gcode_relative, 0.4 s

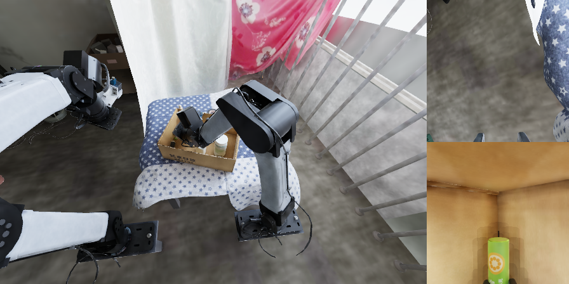R 394 65 34, 60 47 -65, -24 -67 -70, 14. L 329 282 192, 43 28 -86, -23 -88 -40, 27. Camera -65 -17 580, 59 -10 -80, -11 -99 4

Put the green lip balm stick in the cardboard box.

T1 G91 G1 X0.2 Y0.9 Z1.0 A0.1 B-0.3 C0.1 S27.1
T2 G91 G1 X-0.4 Y0.0 Z-0.3 A0.0 B0.1 C0.0 S26.8
